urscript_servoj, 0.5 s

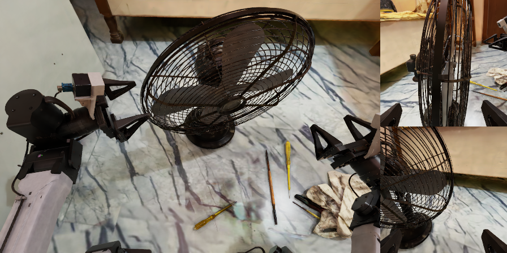R joints -46 58 47 5 -64 -5, 305 -327 343, 95 31 -5, 31 -95 -2, 94. L joints 12 71 59 17 74 3, 334 134 390, 47 -88 2, -87 -47 -14, 94. Camera 61 0 715, 53 3 -85, 3 -100 -2
servoj([-0.8045, 1.0180, 0.8211, 0.0808, -1.1239, -0.0884]) # right
rq_move(2) # right
servoj([0.2108, 1.2353, 1.0233, 0.2943, 1.2871, 0.0543]) # left
rq_move(1) # left

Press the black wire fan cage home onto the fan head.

rq_move(1) # right
servoj([0.3866, 0.9907, 0.8364, 0.3379, 1.3087, -0.0583]) # left
rq_move(0) # left
